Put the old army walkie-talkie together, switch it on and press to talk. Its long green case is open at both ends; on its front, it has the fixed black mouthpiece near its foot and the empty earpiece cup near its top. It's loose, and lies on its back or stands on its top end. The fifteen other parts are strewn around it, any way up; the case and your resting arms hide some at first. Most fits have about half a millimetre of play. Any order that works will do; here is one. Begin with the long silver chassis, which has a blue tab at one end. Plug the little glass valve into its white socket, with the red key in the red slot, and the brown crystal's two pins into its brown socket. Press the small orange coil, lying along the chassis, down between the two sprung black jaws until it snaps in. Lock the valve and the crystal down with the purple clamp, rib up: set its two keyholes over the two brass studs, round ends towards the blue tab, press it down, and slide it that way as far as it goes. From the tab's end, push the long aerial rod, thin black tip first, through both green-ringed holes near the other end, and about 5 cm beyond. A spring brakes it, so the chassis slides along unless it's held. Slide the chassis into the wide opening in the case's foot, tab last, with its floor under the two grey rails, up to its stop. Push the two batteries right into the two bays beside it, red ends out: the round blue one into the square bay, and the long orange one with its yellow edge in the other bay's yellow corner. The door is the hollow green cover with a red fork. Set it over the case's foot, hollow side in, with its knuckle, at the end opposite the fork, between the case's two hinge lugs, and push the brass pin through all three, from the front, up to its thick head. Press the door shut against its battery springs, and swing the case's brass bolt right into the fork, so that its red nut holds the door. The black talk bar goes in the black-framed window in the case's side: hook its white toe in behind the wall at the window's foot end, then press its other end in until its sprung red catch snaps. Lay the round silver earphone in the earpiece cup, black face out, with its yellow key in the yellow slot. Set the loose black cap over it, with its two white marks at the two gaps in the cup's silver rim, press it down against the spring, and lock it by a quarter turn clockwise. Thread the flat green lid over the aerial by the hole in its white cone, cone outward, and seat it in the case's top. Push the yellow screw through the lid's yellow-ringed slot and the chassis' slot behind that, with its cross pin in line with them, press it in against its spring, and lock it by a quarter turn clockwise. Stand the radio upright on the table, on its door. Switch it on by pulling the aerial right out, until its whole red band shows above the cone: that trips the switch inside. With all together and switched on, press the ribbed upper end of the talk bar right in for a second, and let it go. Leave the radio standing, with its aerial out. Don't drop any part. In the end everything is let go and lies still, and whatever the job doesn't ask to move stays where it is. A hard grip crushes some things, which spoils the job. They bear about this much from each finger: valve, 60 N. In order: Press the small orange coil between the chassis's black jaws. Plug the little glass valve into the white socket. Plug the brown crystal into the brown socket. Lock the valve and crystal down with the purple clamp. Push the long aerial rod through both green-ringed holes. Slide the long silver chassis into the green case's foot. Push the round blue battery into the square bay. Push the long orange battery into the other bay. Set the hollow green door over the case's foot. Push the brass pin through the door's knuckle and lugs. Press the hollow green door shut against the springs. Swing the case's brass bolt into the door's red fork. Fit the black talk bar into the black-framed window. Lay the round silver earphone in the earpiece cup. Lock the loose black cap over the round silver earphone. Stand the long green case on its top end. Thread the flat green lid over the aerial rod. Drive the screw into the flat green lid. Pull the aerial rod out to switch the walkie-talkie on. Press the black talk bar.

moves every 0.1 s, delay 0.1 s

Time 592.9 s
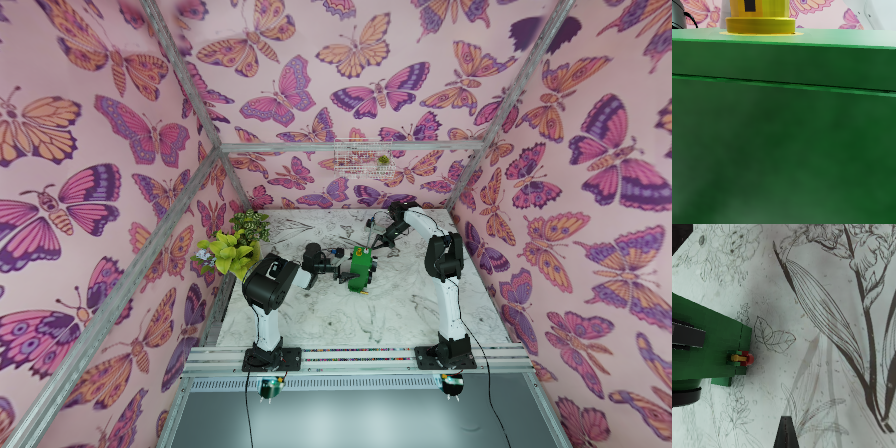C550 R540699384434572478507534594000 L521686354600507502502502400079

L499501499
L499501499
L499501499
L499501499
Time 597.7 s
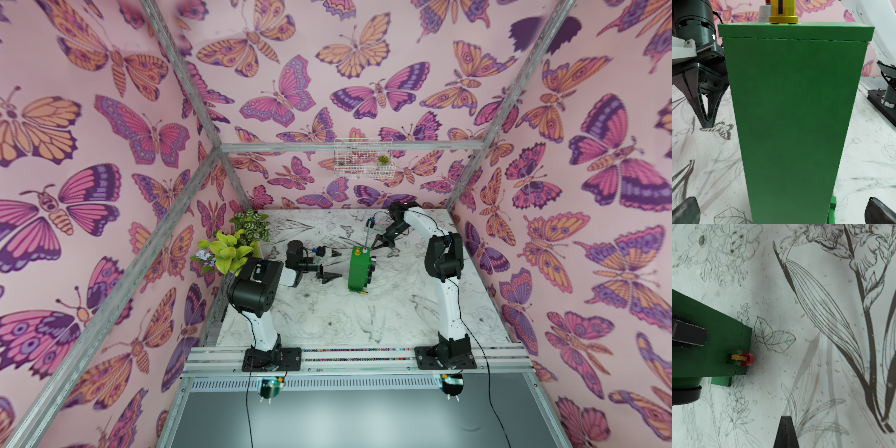C550 R540699384434572478507534594000 L504686356600507504504501400092

L487495491
L488495491
L491495491
L493496491
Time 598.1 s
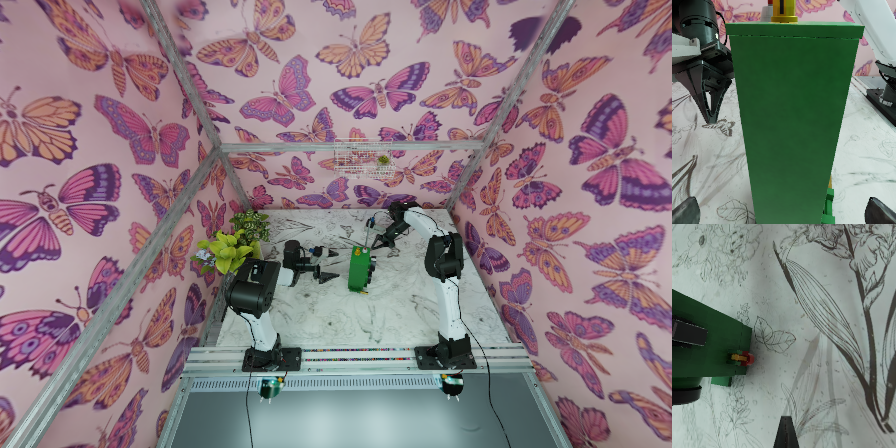C550 R540699384434572478507534594000 L501686356600507504504501400092

L495495491
L495495491
L495494492
L495495492
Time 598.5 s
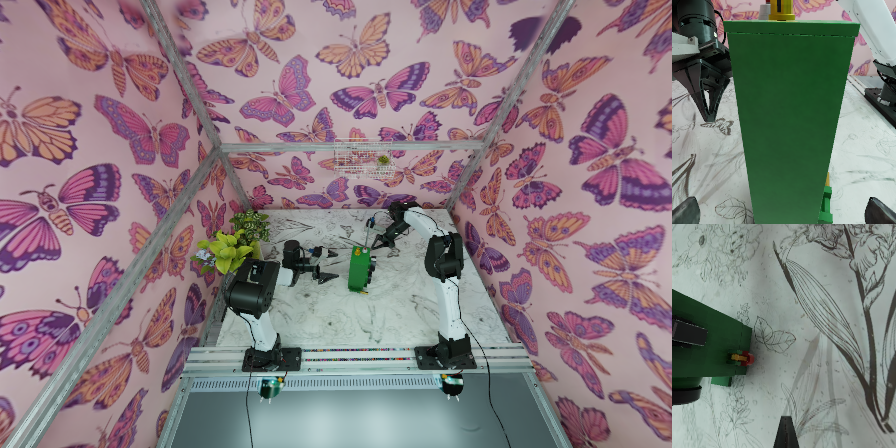C550 R540699384434572478507534594000 L501686355600507503503501400092

L496496494
L498499495
L499500497
hold
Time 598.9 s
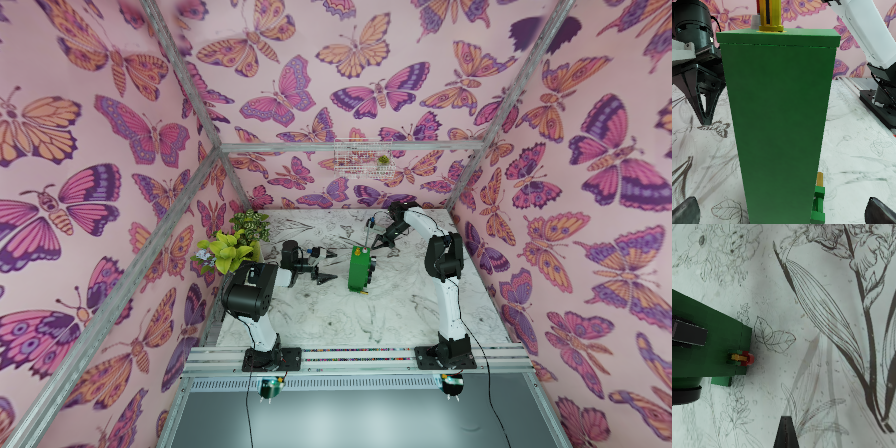C550 R540699384434572478507534594000 L500685353600506502502500400092

hold
hold
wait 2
L509500503501506500500
L518501506501512500500
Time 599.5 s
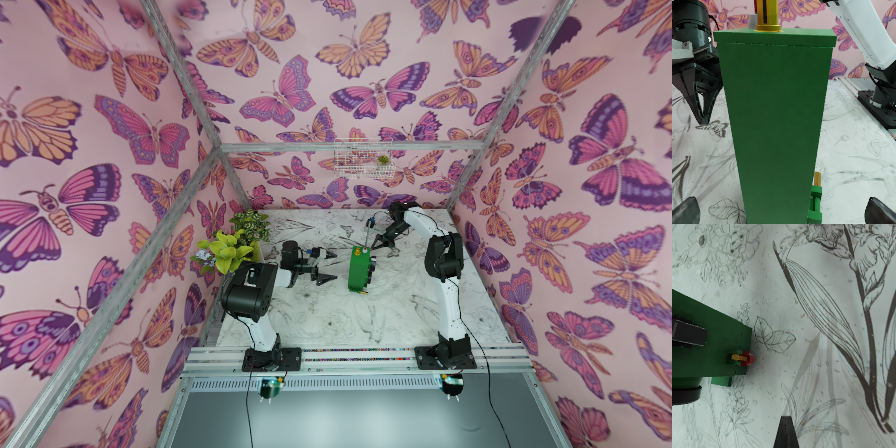C550 R540699384434572478507534594000 L500685353600506501501500400092

L523500508501515500500
L526506506498515501500
L523513499495513502500
L521515496494510502500
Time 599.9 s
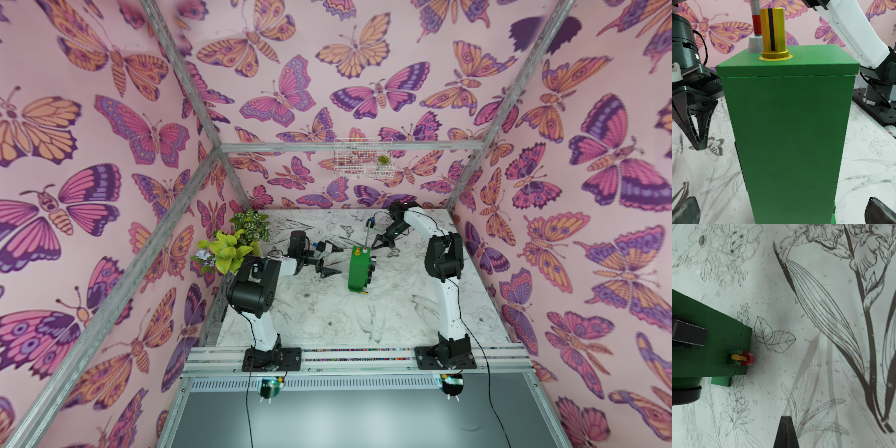C550 R540699384434572478507534594000 L507682358599507488488506401092

L518514494494507501500
L517512494495505501500
L516509497496503500500
L515508499497502500500
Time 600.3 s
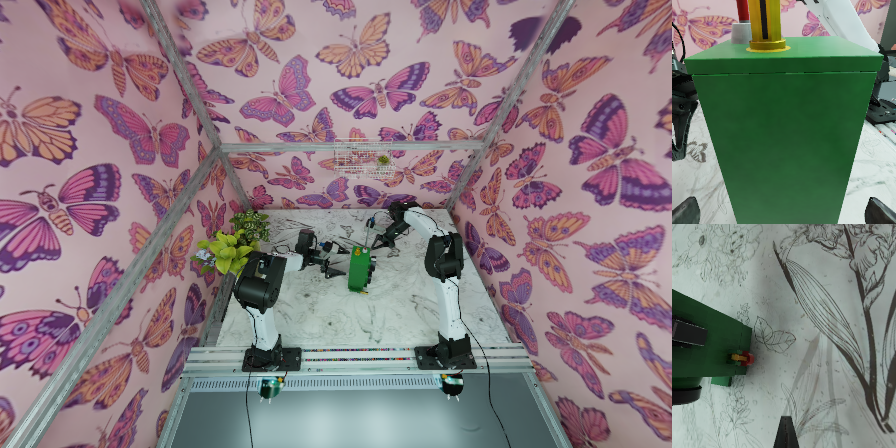C550 R540699384434572478507534594000 L512684356598507482482504402092

L512509500497501500500
L511509502497500501500
L512509502497500501500
L510510502497499502500
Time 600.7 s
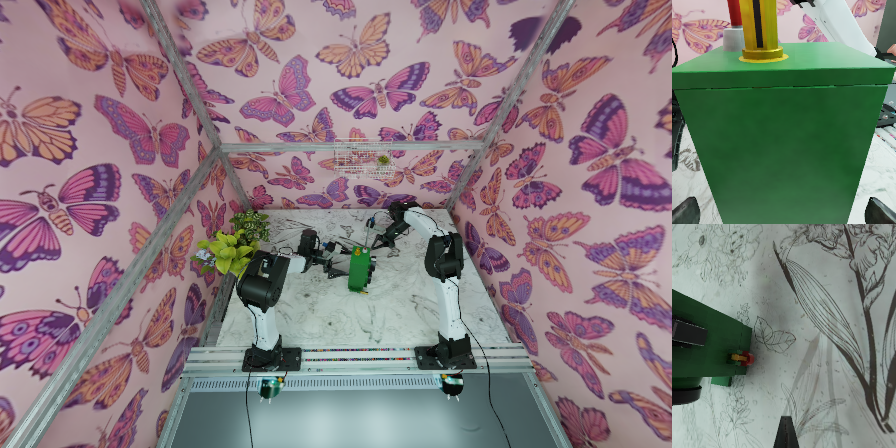C550 R540699384434572478507534594000 L514683356598506481481504402092

L511511502497499502500
L511512503497499502500
L509512503497499502500
L508512502497499502500
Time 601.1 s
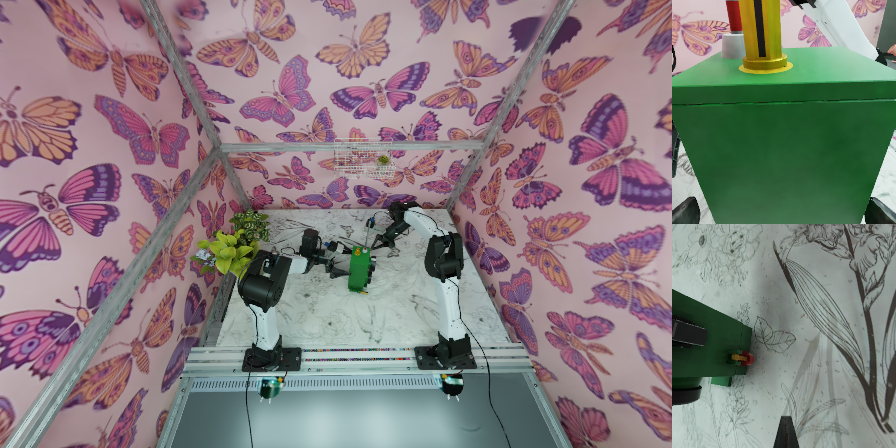C550 R540699384434572478507534594000 L516683356598506481480504402092

L506510503497499502500
L505510502497499502500
L505511502497499502500
L505510502497499502500
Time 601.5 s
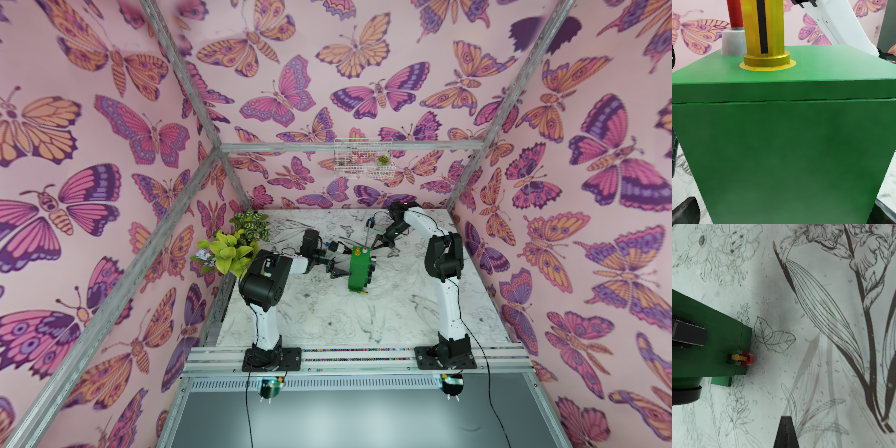C550 R540699384434572478507534594000 L516684356598506481481503402092

L504509502
L503505502
L501501502
hold
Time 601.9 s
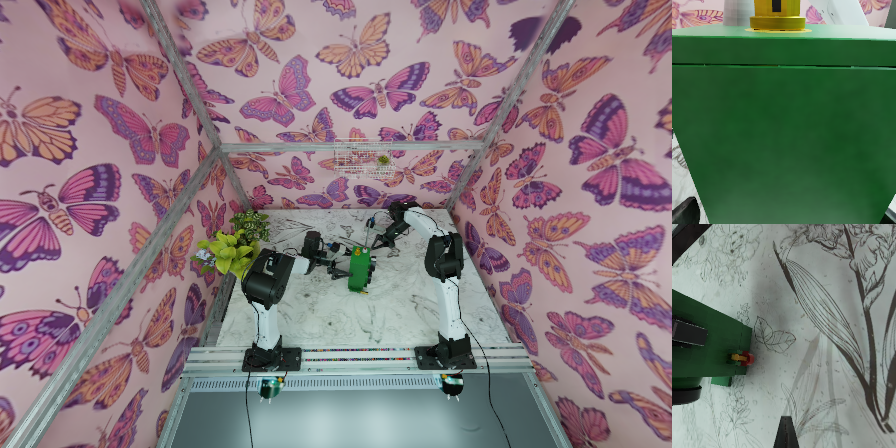C550 R540699384434572478507534594000 L517686356598507482481500402092

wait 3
L502499501
L503499501
L504499502501501499500
L504500502
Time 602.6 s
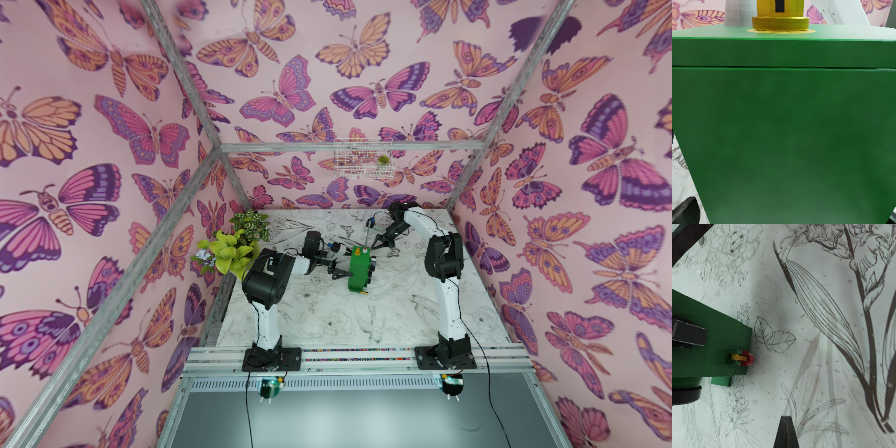C550 R540699384434572478507534594000 L518686356598507481481501402092

L504500501
L504499500
L503499500
hold
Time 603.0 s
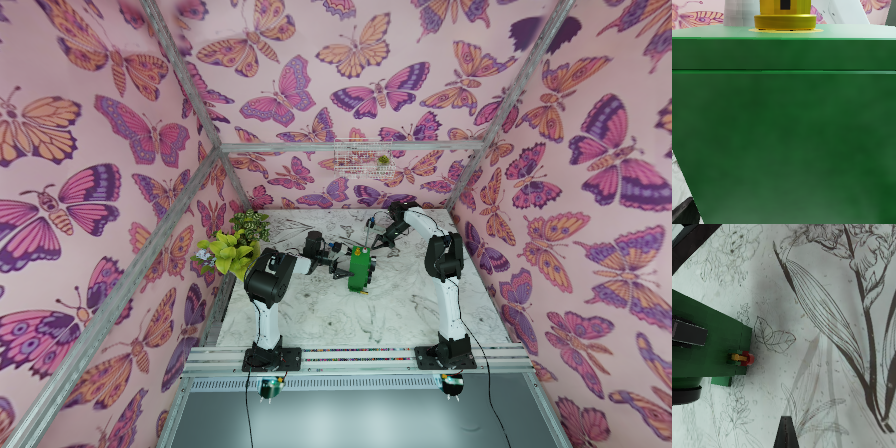C550 R540699384434572478507534594000 L519686356598507481480502402092

hold
hold
L503500500
L506500499
